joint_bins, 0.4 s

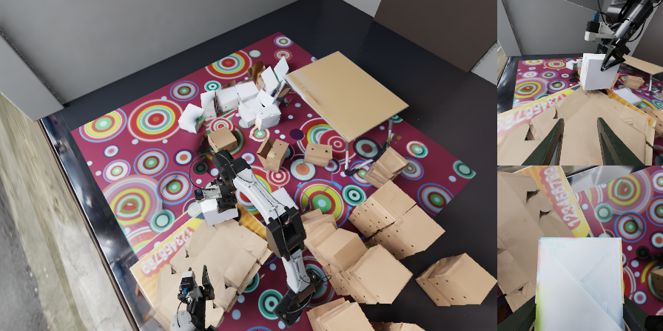R joints -11 118 110 -74 -25 -71, 431 -156 346, 20 40 -90, 88 -47 -1, 69. L joints 5 64 14 33 46 5, 302 52 348, 73 -65 -20, -64 -76 12, 47. Camera 85 36 1260, 35 -37 -86, -72 -69 0

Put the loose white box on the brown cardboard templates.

144 137 140 108 125 89 182 129 128 128 129 128 127 134
